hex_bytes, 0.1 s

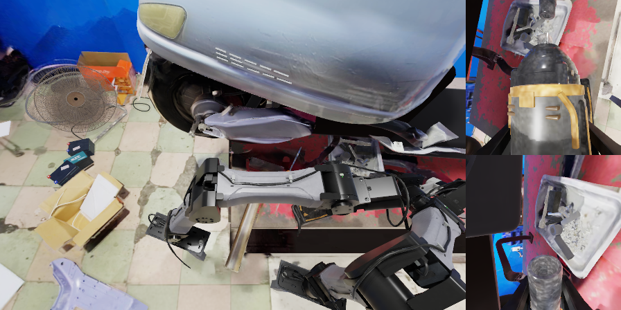R 491 638 296, 5 56 83, 11 82 -56, 32. L 284 578 233, 38 80 47, 19 42 -89, 65. Camera 812, 0 86 51, 100 0 0

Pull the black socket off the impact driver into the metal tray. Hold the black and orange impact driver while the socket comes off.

8007FB7FD80A7FE7F4FFF8047EF7DD7FC7F8804BCE
